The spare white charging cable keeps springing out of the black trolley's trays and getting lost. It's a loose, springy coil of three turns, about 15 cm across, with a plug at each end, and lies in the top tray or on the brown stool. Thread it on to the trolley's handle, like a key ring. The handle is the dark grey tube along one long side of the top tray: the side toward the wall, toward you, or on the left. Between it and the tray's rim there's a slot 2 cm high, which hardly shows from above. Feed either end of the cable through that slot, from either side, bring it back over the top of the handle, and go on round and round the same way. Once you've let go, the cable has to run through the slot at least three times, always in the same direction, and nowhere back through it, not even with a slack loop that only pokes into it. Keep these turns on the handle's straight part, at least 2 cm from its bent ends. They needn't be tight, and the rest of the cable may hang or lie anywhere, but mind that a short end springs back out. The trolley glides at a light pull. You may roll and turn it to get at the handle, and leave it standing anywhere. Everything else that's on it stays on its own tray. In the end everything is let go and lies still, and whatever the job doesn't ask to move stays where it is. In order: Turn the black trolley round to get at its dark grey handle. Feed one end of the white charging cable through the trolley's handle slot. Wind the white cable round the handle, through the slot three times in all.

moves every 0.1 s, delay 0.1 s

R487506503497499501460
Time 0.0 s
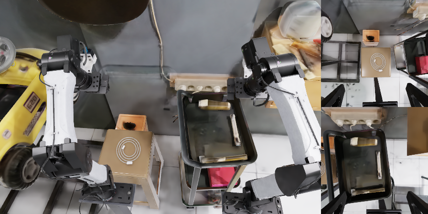C552 R564648377504589545600499492095 L433649390505589544600498491095

R473513505494498501460
R463518507492498501474
R461519508491499501494
R464516507492501501500
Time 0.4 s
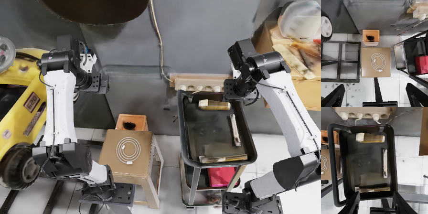C552 R553654379501593537600500498050 L433649390505589544600498491095

R466513507493502501500
R465513506493502501500
R464514506492501501500
R463515505491501502500
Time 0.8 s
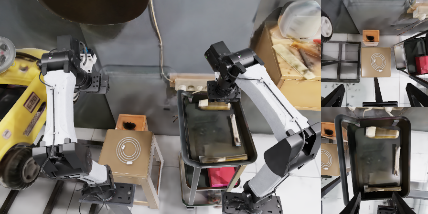C552 R541659382500596529600500500050 L433649390505589544600498491095

R462515505491500502500
R461515504491500503500
R461515503490500503500
R462518502490500502500
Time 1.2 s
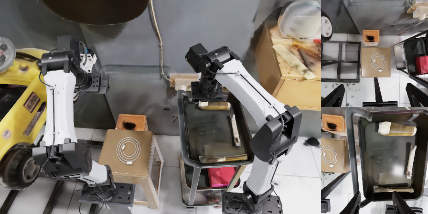C552 R528665385497598521600503501050 L433649390505589544600498491095

R463521502489499502500
R464523500489499501500
R470528500489499500500
R476530498490500499500
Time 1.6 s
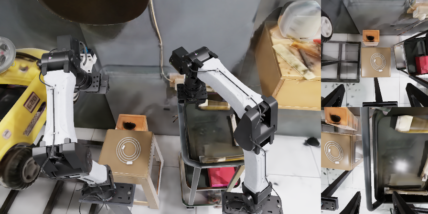C552 R516673388496599512600504503050 L433649390505589544600498491095

R483529497490500499500
R488518498494500499500
R492516498496500499500
R495514498497500499500
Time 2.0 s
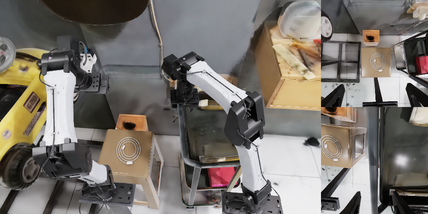C552 R513681387497600504600503503050 L433649390505589544600498491095

R497517498496500499500
R499520496495500498500
R499519496495500497500
R500518496496500497500
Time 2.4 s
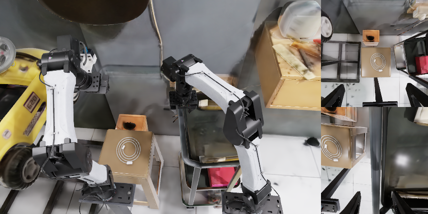C552 R512684388497600503600503503050 L433649390505589544600498491095

R500516497496500497500
R501516496496500497500
R500515496496500497500
R501513496496500497500
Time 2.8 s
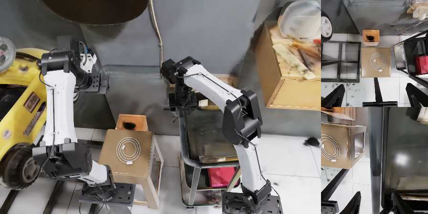C552 R512687388498600502600502503050 L433649390505589544600498491095

R501510496497500498500
R501509495497500498500
R501507495497500498500
R501505495497500498500
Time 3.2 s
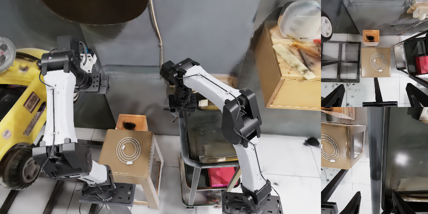C552 R512689388498600501600502503050 L433649390505589544600498491095

R501505495497500498500
R501504496497500498500
R500504497
R500502497
R500499497
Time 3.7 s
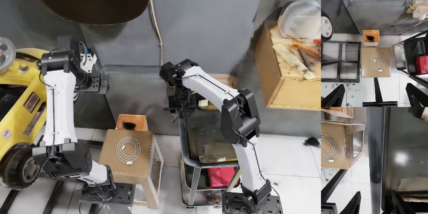C552 R511690388500600499600500503050 L433649390505589544600498491095

R501497499
R500497500
R500497501
R500498501
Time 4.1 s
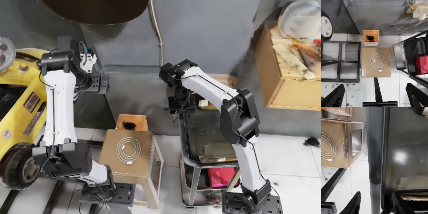C552 R512690387500600498600500503050 L433649390505589544600498491095

R500498501
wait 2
R499507502
R499514503
R499516503
R499519502
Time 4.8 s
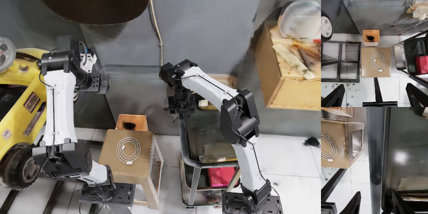C552 R511692387500600499600500503050 L433649390505589544600498491095

R499518502
R499518502
R500517502
R500516502
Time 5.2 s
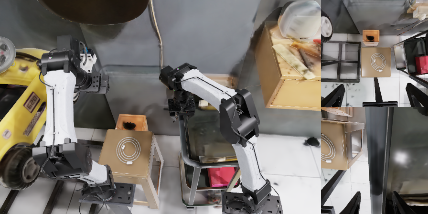C552 R511695387500600499600500503050 L433649390505589544600498491095

R500513501
R500514501
R500514501
R501513500
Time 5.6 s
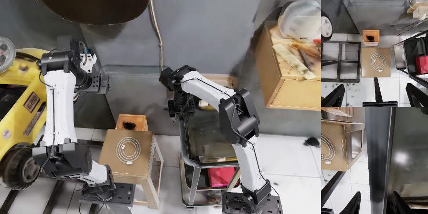C552 R511697388500600499600500503050 L433649390505589544600498491095

R501511500
R501509500
R501508500
R501508499
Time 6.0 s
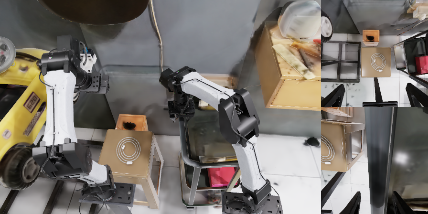C552 R511698388500600499600500503050 L433649390505589544600498491095

R502508499
R501507499
R501505500
R500503501
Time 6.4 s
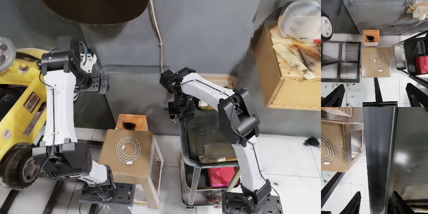C552 R511700388500600499600500503050 L433649390505589544600498491095

hold
hold
hold
R500499500501500500460
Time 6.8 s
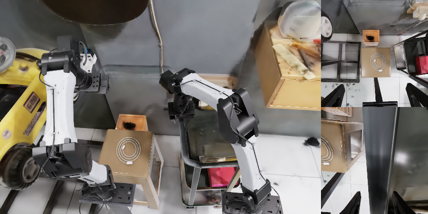C552 R511700388500600499600500503050 L433649390505589544600498491095

R500499500501500500460
R501499500500500500468
R498498499500500501485
R499498499500500501485
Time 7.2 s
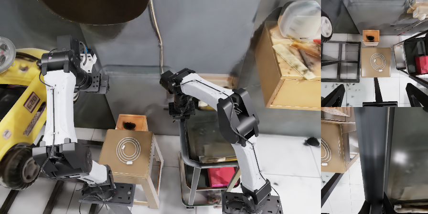C552 R512700388501600499600499502015 L433649390505589545600498491095

R499499500500500501485
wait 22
R499498495500498500490
R499497491500495500490
R499495483500491500490
R500494477501487499490
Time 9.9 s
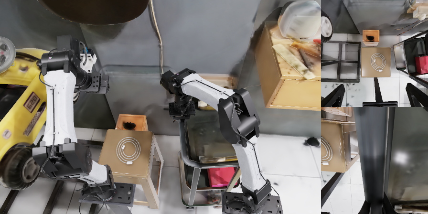C552 R511700387499600499600501503015 L433649390505589545600498491095

R501494468501481498490
R503494463501476498490
R506494464501474498490 L502514497496493497460
R508493466501472497490 L505528493492486495460
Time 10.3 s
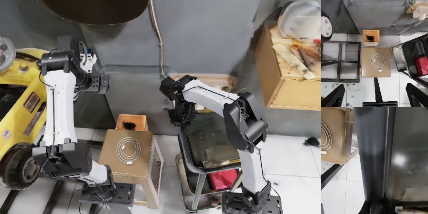C552 R511700376498600499598503519015 L433650390506590544600498492075

R510493470501471497490 L507540490489479493460
R511493471502471497490 L506540489490475493473
R514493472502469497490 L504537490491472494483
R516493473502469497490 L504536491492471495500
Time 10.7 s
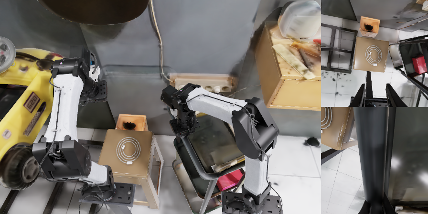C552 R513700367498600498591503541015 L436665386505595531599491511029

R517493477502469497490 L504536492492471496500
R518493479502469497490 L503538492492470497500
R520492481503469497490 L503538491492469498500
R521492482503468497490 L503539491492469499500
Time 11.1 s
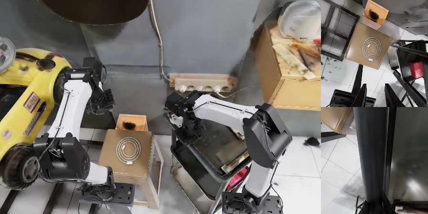C552 R518700360497600497580504560015 L439678383502598521592490537029

R521492484503469497490 L503540491493469500500
R521492487503469497490 L503541491493469501500
R517492493504475497490 L501531494494476501500
R518492495504476497490 L500531494495477503500
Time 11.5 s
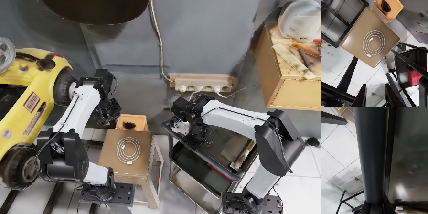C552 R523700354498600496564505577015 L442691380499599512580494560029

R519492497504476497490 L500534494496477504500
R519492498504478497490 L501534491496479504500
R520492499504477497490 L501537490496478505500
R521491500504477498490 L501537492498478506500
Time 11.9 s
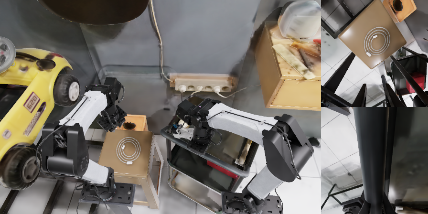C552 R526700351498600495550505586015 L443701378495600508567497574029

R520491501505478498490 L500535492499480506500
R520491502505477498490 L500537492500479507500
R519491503505476498490 L500538493501479508500
R517491504505478498490 L500536493501481508500
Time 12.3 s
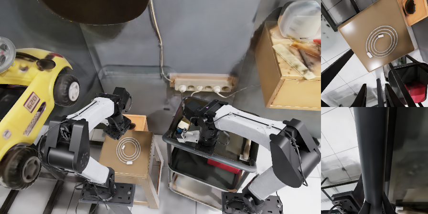C552 R532700350498600495536505593015 L445713375490599505554501584029

R518491505505476498490 L499537493502481508500
R518491506505476498490 L499538493503480508500
R517491506505477498490 L499535493503482508500
R517491507505476498490 L499536493503481508500
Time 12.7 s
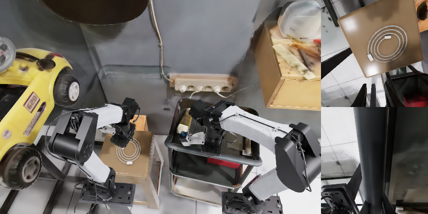C552 R536700349499600494522506597015 L447726372484599502540504591029

R516491507505476498490 L499534494504481509500
R515491508505477498490 L499533494504482509500
R511491507505480498490 L497523495503486507500
R510491508505482499490 L495518496504488506500
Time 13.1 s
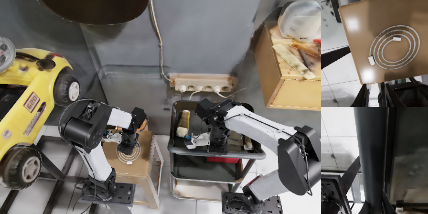C552 R540700350499600494508506600015 L449736371478598502527504596029

R509492508505484499490 L495515496503489506500
R508492508505485499490 L494517492501491507500
R507493507505486499490 L494515490500492507500
R506493507505487499490 L493512490500493507500
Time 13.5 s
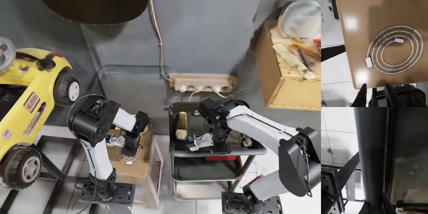C552 R542700350500600494499506600015 L450741371477597504518500598029

R505493507505488499490 L492510491499494506500
R505493508505489499490 L491510491499494506500
R504494508505489499490 L491510490498495507500
R504494508505490499490 L491509489498495507500
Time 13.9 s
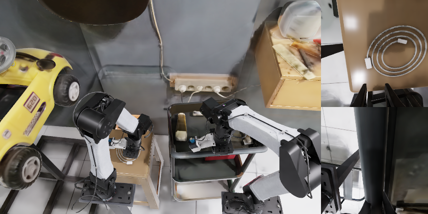C552 R543700350500600494494506600015 L451744371476597505513499599029

R503494508505490499490 L491507489498496507500
R503494508505492499490 L490503490498497506500
R502494508505492499490 L490501490497498506500
R502494508505493499490 L489501490496499506500
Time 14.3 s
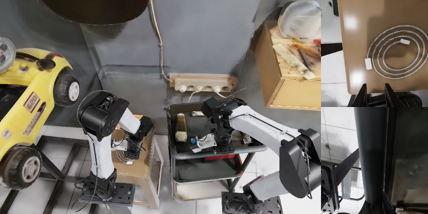C552 R544700350500600494491506599015 L451746371475597505511498599029

R501494508505494499490 L489500489496499506500
R501494508505495499490 L489500489496500506500
R501494507504497499490 L490500490496500505500
R500494507504499499490 L491500490496500504500
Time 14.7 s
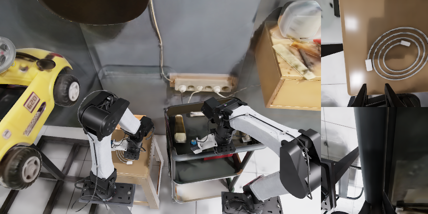C552 R544700350500600495485505599015 L450746370473596504510498599029

R500494506504501499490 L493500492497500503500
R499494506503502500490 L496500495
R499494506503502500490 L499500498
R499494506503502500490
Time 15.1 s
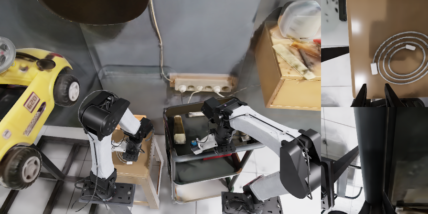C552 R544700350501600495484505599015 L448746368470595502510501599029

R499494506503502500490
R499494505503502500490
R499495505503502500490
R499495505503502500490
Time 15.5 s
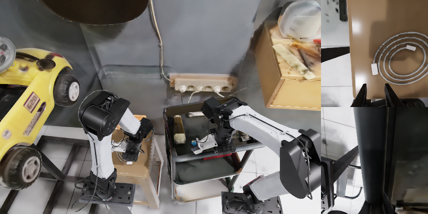C552 R544700351501600496484504599015 L448746368470595502510501599029

R500496504
R500497502
R500498501
R500498501
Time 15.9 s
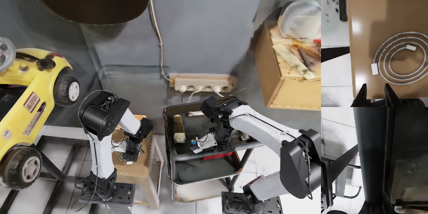C552 R544700352501600497484503599015 L448746368470595502510501599029

hold
R500501498499500501490
R501503496497499501490
R501503496497499501538
R500503496497499501538
R500506493496498500528
R504524484488498497500
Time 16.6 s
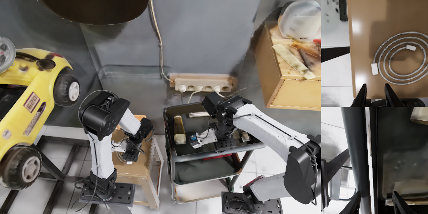C552 R542691357496599511485489598051 L448746368470595502510501599029

R508535476482498495500
R509536473481498494500
R507535473482498495500
R507528476485499496500
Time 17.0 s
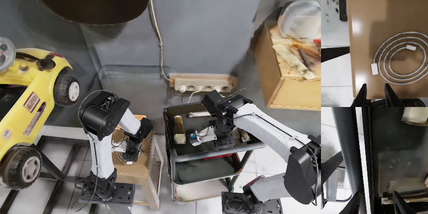C552 R542693357498600509484491598051 L448746368470595502510501599029

R500500500500500500500 L500500500
R500500500
R500498501
R501501499
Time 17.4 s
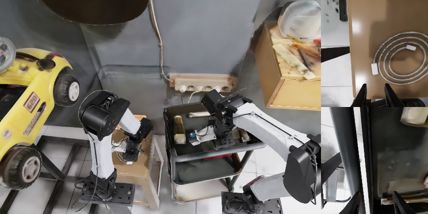C552 R542692358496599510484489598051 L448746368470595502510501599029

R503504496
R503505496
R503505495
R505493493497503499478 L499510499
R507481491497506499478 L497521498500501500500
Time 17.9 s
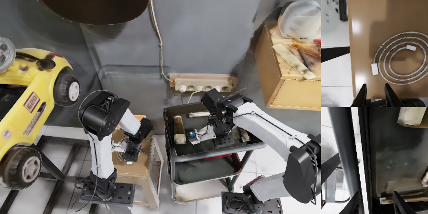C552 R542692358496599510484489598042 L448746368470595502510501599029

R509477489495513499488 L496528497
R512478487494519499500 L497529499
R515486483491523499500 L501521505502502498500
R516489481489525498500 L503515508503502498500
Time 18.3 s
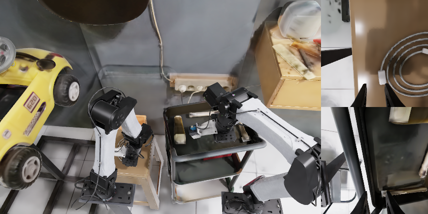C552 R543684357497599510498490600030 L446755365468595500511504599029

R515489482490524499500 L503511508503502498500
R512490483491522499500 L502509505
R509493485492519499500 L500508503
R506496487493513500500 L500505502
